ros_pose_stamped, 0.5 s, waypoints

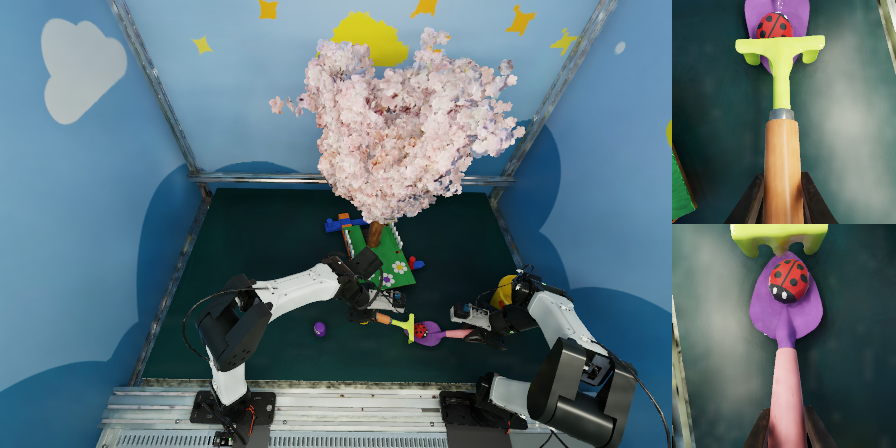R 168 -297 63, 7 46 -89, 98 -20 -3, 22. L 208 -48 80, -8 -49 -87, -99 17 0, 22. Camera -126 62 870, 64 0 -77, 1 -100 1
right_pose: {position: {x: 0.1680, y: -0.2966, z: 0.0629}, orientation: {x: -0.756, y: -0.610, z: -0.177, w: 0.161}}
right_gripper: {position: 0.0220}
left_pose: {position: {x: 0.2085, y: -0.0478, z: 0.0799}, orientation: {x: 0.622, y: -0.739, z: 0.168, w: 0.198}}
left_gripper: {position: 0.0220}

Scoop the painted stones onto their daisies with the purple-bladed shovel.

right_pose: {position: {x: 0.1684, y: -0.3000, z: 0.0627}, orientation: {x: -0.745, y: -0.609, z: -0.202, w: 0.183}}
right_gripper: {position: 0.0000}
left_pose: {position: {x: 0.2123, y: 0.0129, z: 0.1273}, orientation: {x: 0.619, y: -0.741, z: 0.162, w: 0.203}}
left_gripper: {position: 0.0000}
